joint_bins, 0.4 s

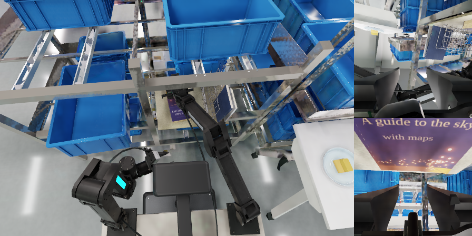R joints 24 160 130 -12 10 8, 641 -5 31, 74 14 -66, -18 98 0, 40. L joints -15 109 8 80 51 9, 238 45 114, 36 -92 -17, 91 39 -14, 46. Camera 71 20 979, 38 -2 -92, -5 -100 0

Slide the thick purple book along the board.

128 136 143 121 128 128 117 128 128 128 128 128 128 137
